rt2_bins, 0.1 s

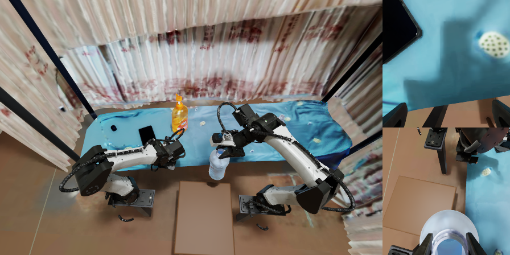R 142 -81 696, -17 61 -77, 97 23 -3, 36. L 179 189 502, 36 18 -91, -11 -97 -23, 93. Camera -200 33 1385, 55 1 -83, 5 -100 2

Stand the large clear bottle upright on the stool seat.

0 122 127 118 128 129 133 255 136 135 130 124 133 138 0
